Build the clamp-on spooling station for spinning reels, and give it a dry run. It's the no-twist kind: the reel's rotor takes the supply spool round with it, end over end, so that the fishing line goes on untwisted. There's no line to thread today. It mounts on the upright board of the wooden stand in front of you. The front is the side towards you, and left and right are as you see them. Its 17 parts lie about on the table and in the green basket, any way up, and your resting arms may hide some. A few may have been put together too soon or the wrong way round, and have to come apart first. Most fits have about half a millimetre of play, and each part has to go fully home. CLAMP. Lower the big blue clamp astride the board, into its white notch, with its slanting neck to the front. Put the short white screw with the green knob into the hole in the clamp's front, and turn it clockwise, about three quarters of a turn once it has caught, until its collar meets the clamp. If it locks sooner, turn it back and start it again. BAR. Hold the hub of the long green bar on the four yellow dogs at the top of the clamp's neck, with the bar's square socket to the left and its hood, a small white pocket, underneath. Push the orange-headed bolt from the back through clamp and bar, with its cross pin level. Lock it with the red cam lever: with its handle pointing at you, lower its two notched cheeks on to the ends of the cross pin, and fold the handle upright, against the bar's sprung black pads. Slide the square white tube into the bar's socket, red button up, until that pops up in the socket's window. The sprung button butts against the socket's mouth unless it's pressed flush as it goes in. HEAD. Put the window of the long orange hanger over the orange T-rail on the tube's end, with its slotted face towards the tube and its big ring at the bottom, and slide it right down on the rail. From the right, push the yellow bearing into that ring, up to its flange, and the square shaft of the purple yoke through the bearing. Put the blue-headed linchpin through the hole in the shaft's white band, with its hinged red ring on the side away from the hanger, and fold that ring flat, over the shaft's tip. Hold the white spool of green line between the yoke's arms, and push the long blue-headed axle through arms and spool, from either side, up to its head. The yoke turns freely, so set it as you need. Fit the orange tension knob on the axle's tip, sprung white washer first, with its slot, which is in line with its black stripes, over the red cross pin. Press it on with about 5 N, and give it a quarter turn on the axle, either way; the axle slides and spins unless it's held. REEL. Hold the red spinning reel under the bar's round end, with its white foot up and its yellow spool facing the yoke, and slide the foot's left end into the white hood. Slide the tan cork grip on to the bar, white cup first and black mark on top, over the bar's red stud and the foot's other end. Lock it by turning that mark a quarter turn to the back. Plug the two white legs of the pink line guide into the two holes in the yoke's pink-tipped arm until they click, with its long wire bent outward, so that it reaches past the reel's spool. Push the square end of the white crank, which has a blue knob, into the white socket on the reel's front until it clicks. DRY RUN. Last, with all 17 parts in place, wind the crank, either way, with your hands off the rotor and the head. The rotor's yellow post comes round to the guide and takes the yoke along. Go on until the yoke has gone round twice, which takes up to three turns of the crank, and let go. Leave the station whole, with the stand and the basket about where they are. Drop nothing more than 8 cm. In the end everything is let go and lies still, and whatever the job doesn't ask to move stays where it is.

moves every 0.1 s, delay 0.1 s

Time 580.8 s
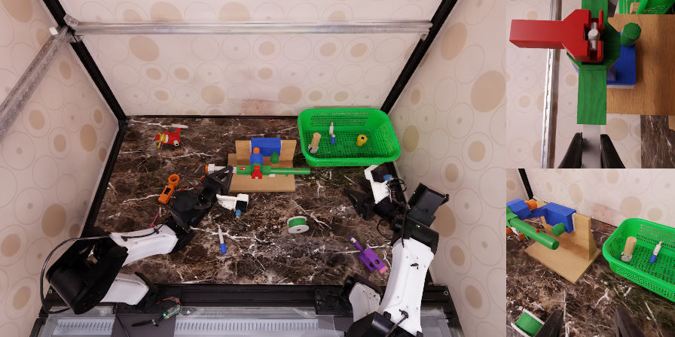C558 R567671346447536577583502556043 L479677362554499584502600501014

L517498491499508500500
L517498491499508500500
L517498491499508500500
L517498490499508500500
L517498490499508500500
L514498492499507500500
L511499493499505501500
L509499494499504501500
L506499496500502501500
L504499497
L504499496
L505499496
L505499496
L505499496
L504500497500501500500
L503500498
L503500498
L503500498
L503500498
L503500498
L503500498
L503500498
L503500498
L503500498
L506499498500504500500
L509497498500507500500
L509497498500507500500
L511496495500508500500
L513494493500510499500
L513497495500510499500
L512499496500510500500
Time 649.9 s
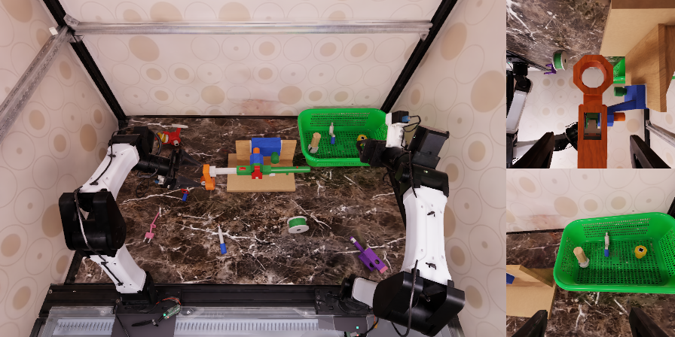C558 R582657374483555582598521506069 L453683360588548503497498600064

R515484527499520504500
R514484529500522504500
R515484530501524505500
R515484538502527505500
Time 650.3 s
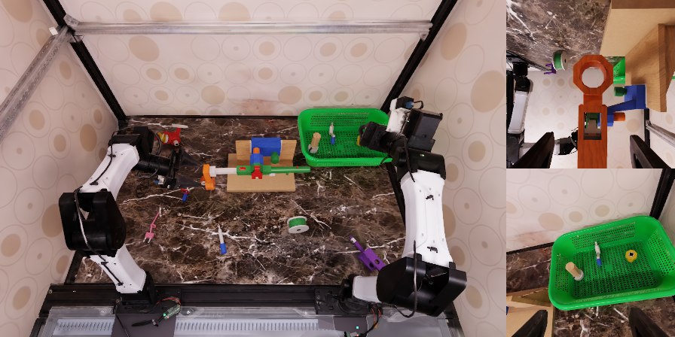C558 R584653383495556583596525489069 L453683360588548503497498600064

R517489540501529505500
R520500540500530504500
R523508539499531503500
R524518535498530502500
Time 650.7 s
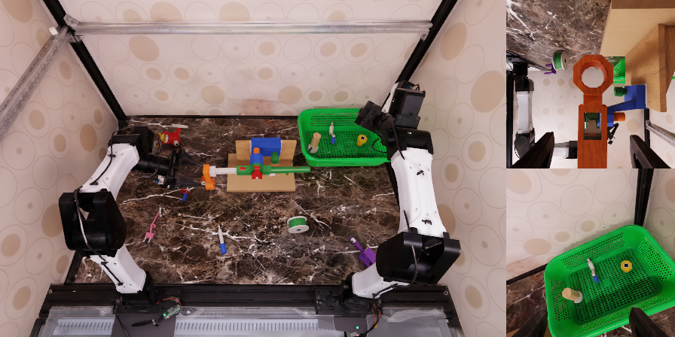C558 R586651396511556582590529468069 L453683360588548503497498600064

R524523532497528501500
R521520523498524500500
R520522521498523498500
R519524520498523497500
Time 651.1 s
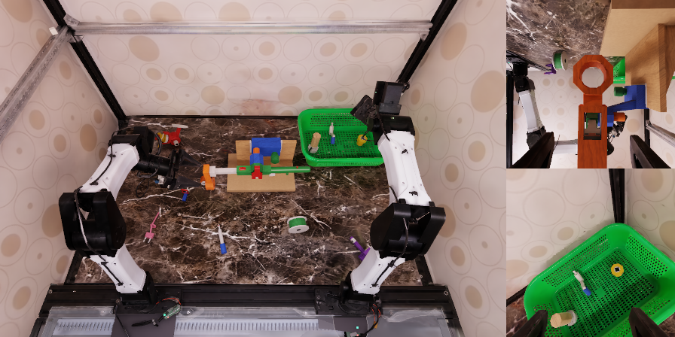C558 R591660406528561574580528447069 L453683360588548503497498600064

R517522520499521496500
R516528520499522495500
R517531518499523495500
R515526517500521494500
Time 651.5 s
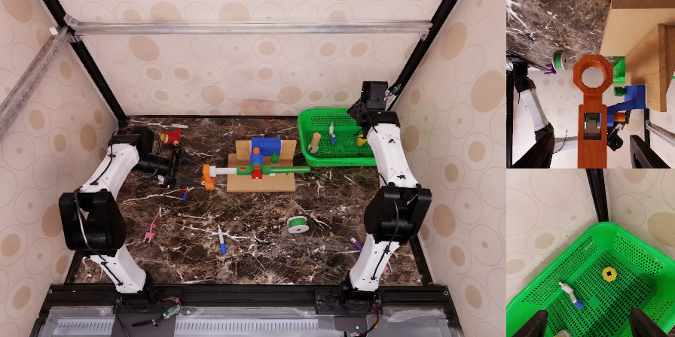C558 R594670413541563566570524433069 L453683360588548503497498600064

R514529516500521493500
R512531515500521492500
R511528514500520492500
R509532512500519491500
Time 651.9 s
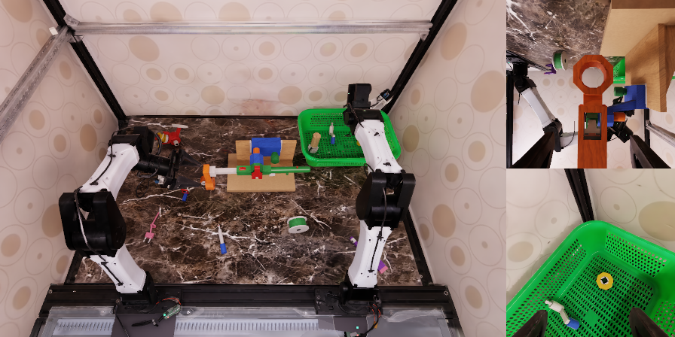C558 R596681419554563556559520422069 L453683360588548503497498600064

R509535509500519490500
R508526505501517491500
R507527505501516490500
R506527504502517488500
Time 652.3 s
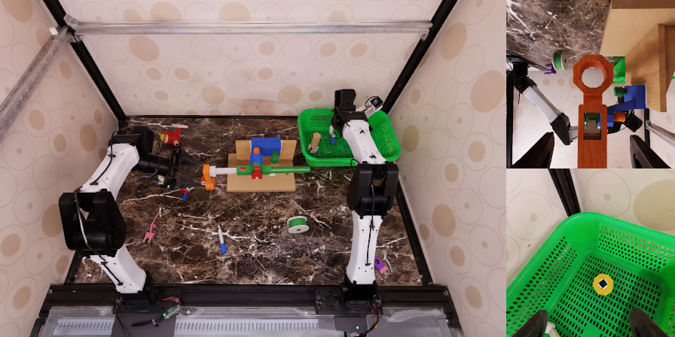C558 R597694423565560546548515413069 L453683360588548503497498600064

R505530504501515488500
R503532502499513488500
R503528500499510490500
R504513499500508491500
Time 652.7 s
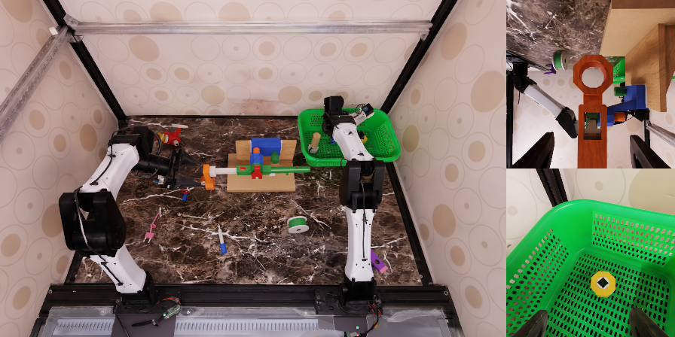C558 R597704425573556540541511410069 L453683360588548503497498600064

R507507497500507492500
R508504497500506493500
R508508497499506494500
R508512496499505494500
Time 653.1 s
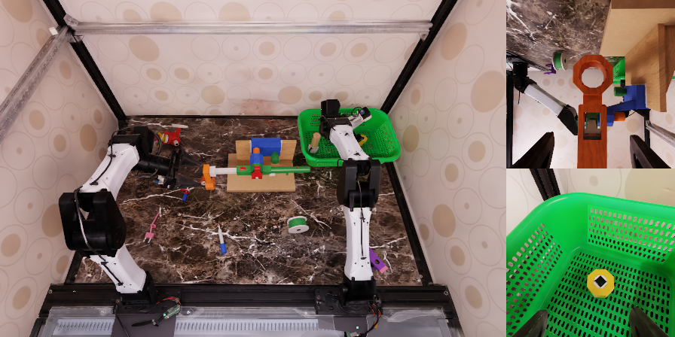C558 R598707425576554537539509408069 L453683360588548503497498600064

R509513496498505494500
R510512495498505494500
R510514495498505494500
R509515495497505494500
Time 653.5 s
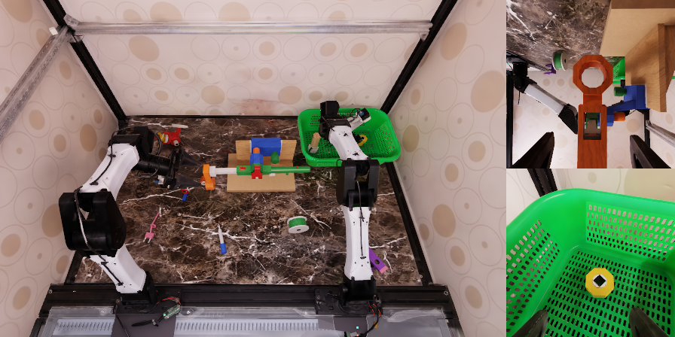C558 R598709425577553536538508408069 L453683360588548503497498600064

R508512495498504494500
R507509496498504495500
R507505496499504495500
R507505496499504495500
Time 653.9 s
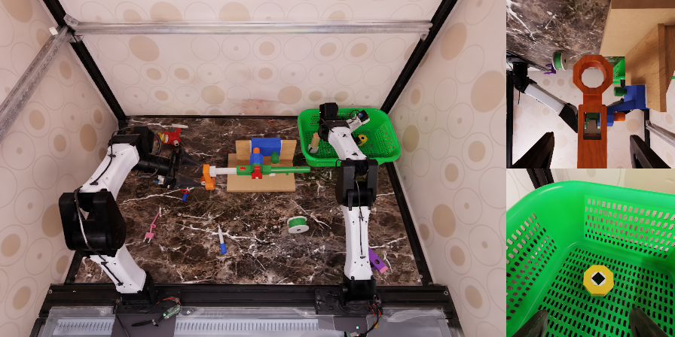C558 R598711425577553535538506408069 L453683360588548503497498600064

R507505496499504495500
R507504496499504495500
R506504497499504496500
R504501498500503497500
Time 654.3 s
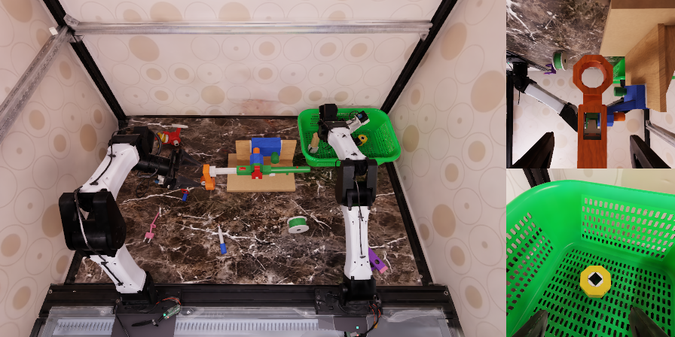C558 R599713424579552533536505407069 L453683360588548503497498600064

R503498499
R502496498
R501497499
R500497499
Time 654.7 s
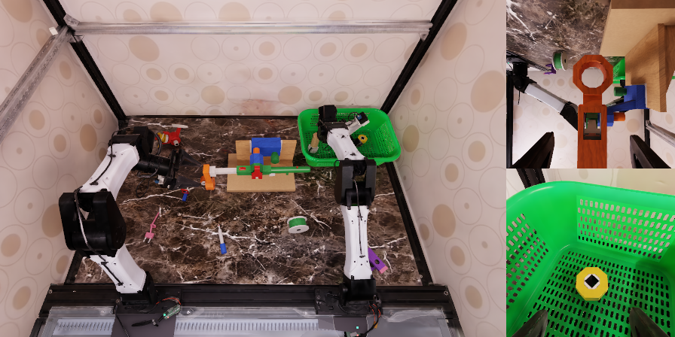C558 R600713424581550531534504406069 L453683360588548503497498600064

R500498500
R500498500
R500498500
R500498500
R500498500
R500498500
R500498500
R500498500
R499498500
R499498500
R499498500
R499498500
R499498500
R499498500
R508501502499500500500
R516504503498500499500
R516504504
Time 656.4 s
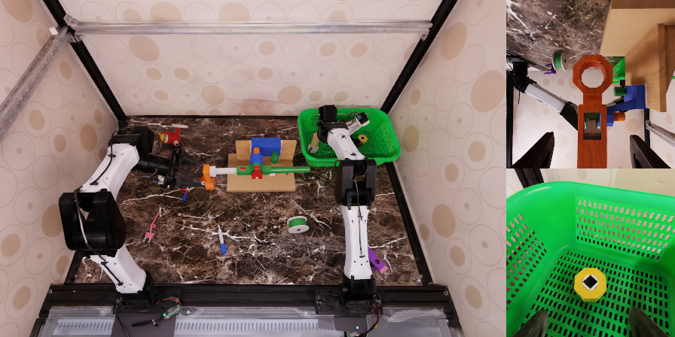C558 R601713423581550531534503406069 L453683360588548503497498600064

R516507507
R511510511
R506511512
R505516512
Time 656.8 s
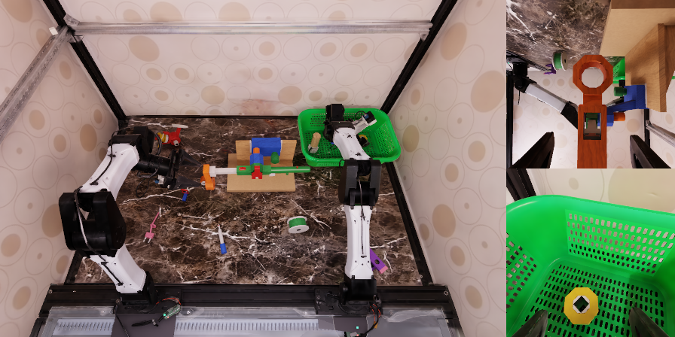C558 R606711424582549530532503405069 L453683360588548503497498600064

R505523509498498501500
R506526509498498501500
R505525508
R504525507497499500500
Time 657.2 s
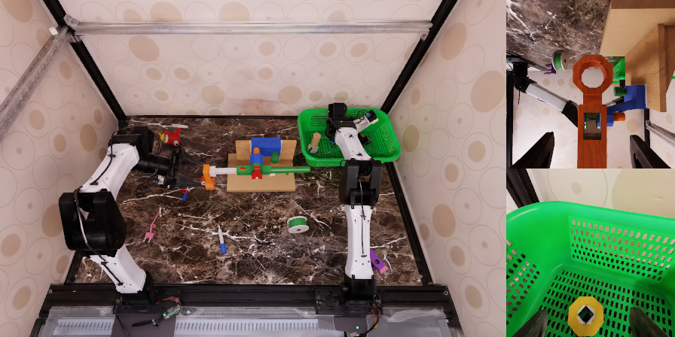C558 R608712425582549530532505405069 L453683360588548503497498600064

R502525506497499500500
R501524506496499500500
R500523504496499500500
R500520503496499500500
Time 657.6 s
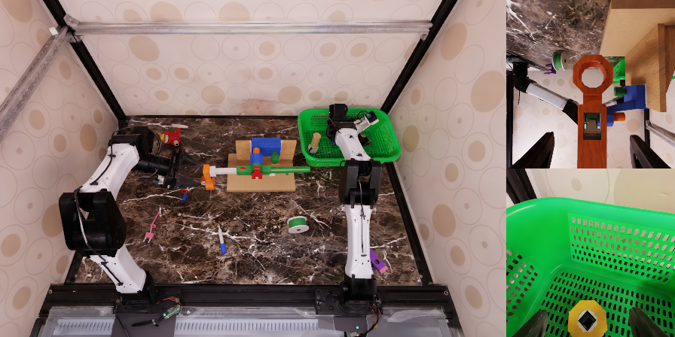C558 R609714426582549530532505405069 L453683360588548503497498600064

R500520501496499500500
R500520501496499500500
R500520501496499500500
R500517501496499500500
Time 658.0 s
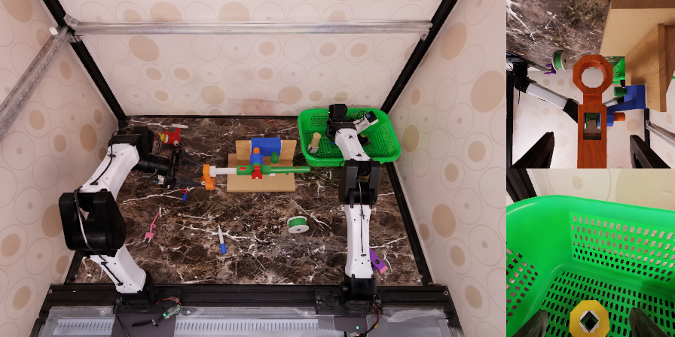C558 R609715426582549530532504405069 L453683360588548503497498600064

R500511501
R500503501
R500497501
R500497501
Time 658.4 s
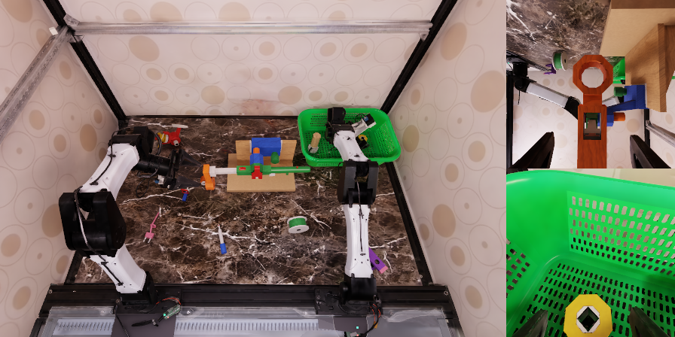C558 R609719426582550529533501405069 L453683360588548503497498600064

R500498501
R500498500
hold
hold
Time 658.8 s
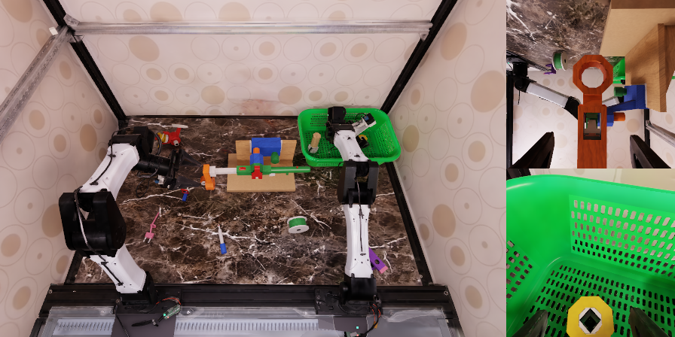C558 R609719427582550529533502406069 L453683360588548503497498600064

hold
R500500499500500500460
R500500499500500500460
R500500499500500500460
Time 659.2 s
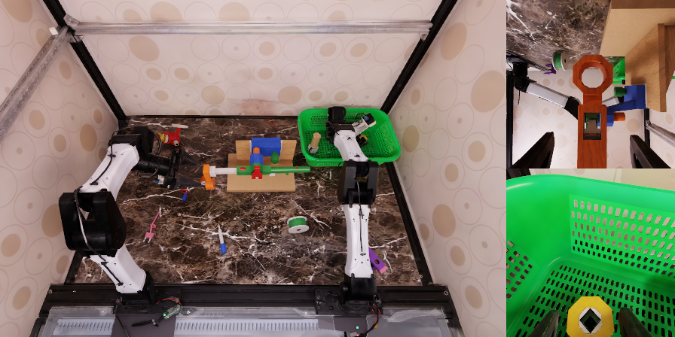C558 R609719427582550529533502406043 L453683360588548503497498600064

R500500499500500500465
R500500499500500500465
R500500499500500500465
hold
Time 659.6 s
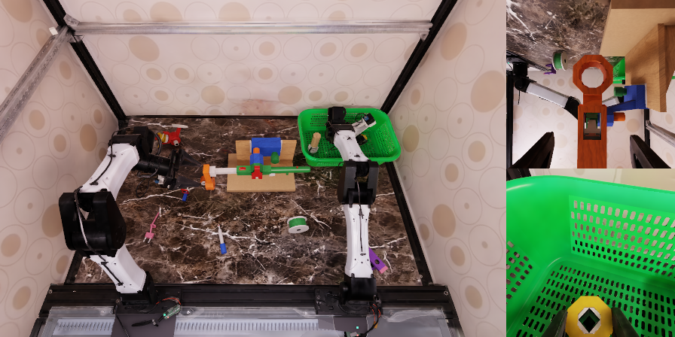C558 R609719427582549529533502406035 L453683360588548503497498600064

hold
hold
hold
R493492500500500501490
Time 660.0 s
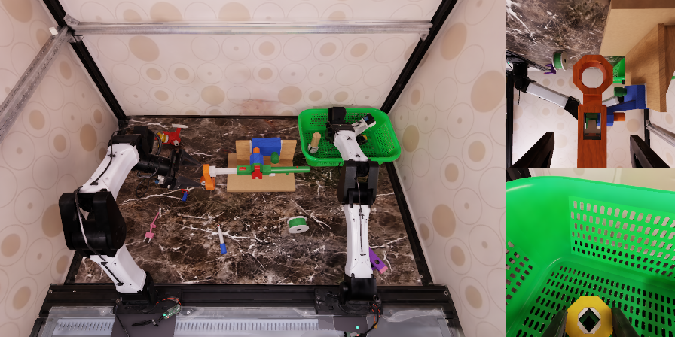C558 R609719427582549530533502406035 L453683360588548503497498600064

R486483500501499501490
R478480506505497502490
R472477511509496503490
R459467518515493504490
R449457523520491505490
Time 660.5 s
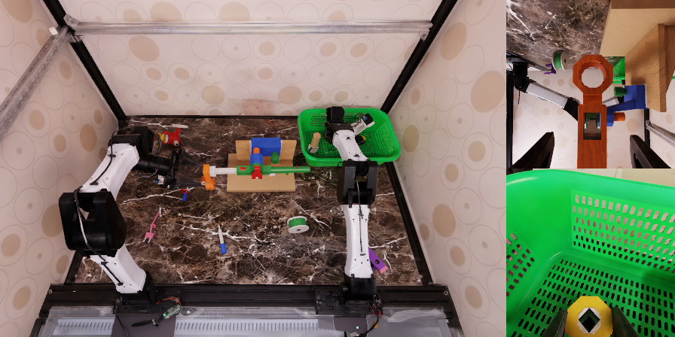C558 R606719426580551530535501406035 L453683360588548503497498600064

R442447525524490505490
R440440527527490506490
R442438523527490507490
R444438519527490507490
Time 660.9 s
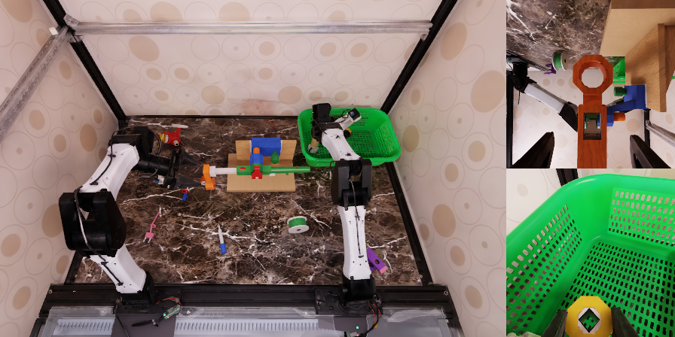C558 R589711431574550546545514412035 L453683360588548503497498600064

R446439514527490508490
R446437512527490508490
R443434509528489509490
R441431506528489510490
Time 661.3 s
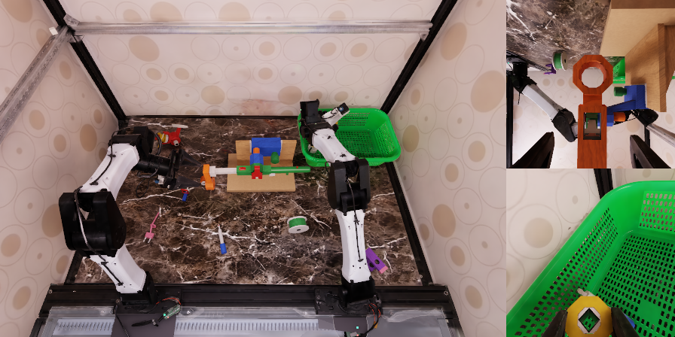C558 R573700433565545561553531421035 L453683360588548503497498600064

R441431501527489511490
R442430498527489512490
R447434494526489512490
R451436492525489512490
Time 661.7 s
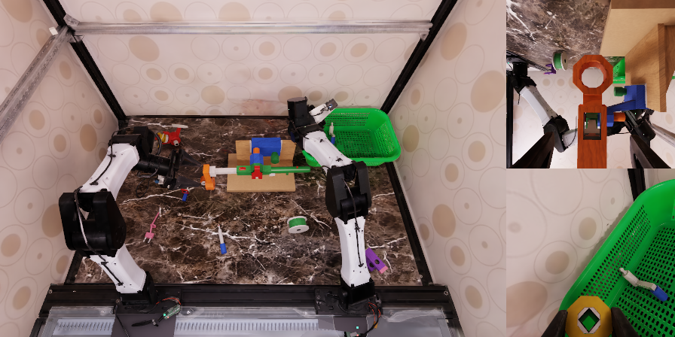C558 R556687431553538576559547435035 L453683360588548503497498600064

R454438490524490512490
R454438489524490512490
R454436485525489513490
R455435482525489514490
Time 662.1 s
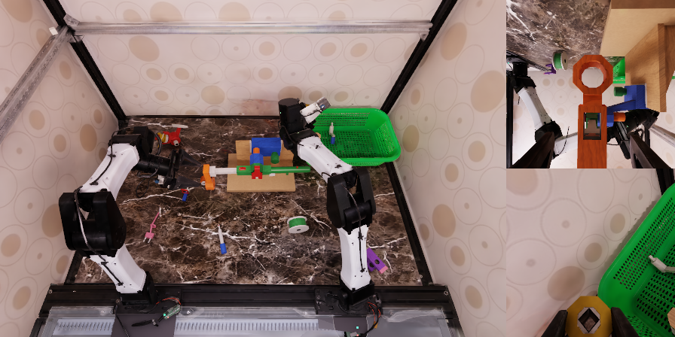C558 R543676427542530586562560449035 L453683360588548503497498600064

R455431477526488515490
R454427474527487516490
R467440481522491514490
R467439476522490514490
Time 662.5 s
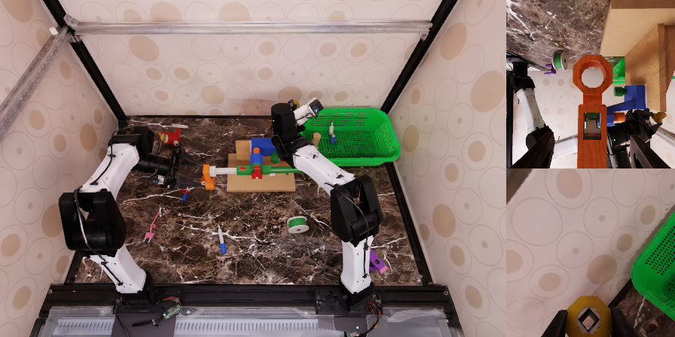C558 R530664419529519594561572467035 L453683360588548503497498600064

R466438470522488515490
R462436458523486517490
R468440468521488515490
R470437465522488517490
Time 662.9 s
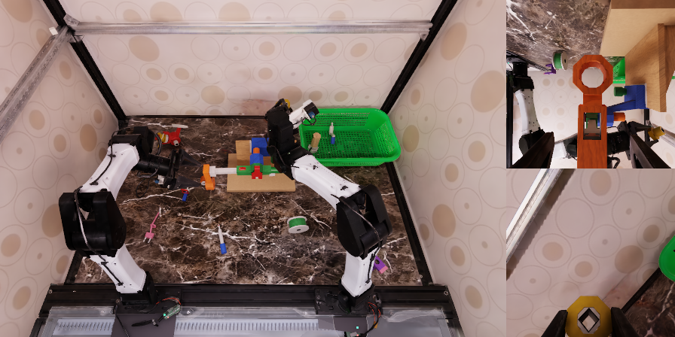C558 R520654410517509598557581483035 L453683360588548503497498600064

R477444466520489516490
R478450461519489515490
R476447459519488515490
R482453471516491513490
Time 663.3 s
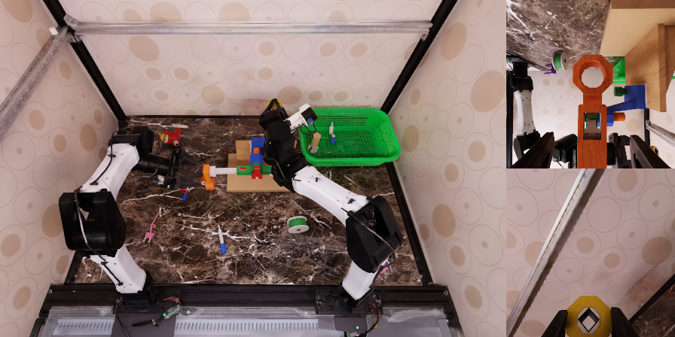C558 R513644398505496600549587501035 L453683360588548503497498600064

R484458470514490512490
R483464466513489511490
R479467458513487511490
R474469454512485511490
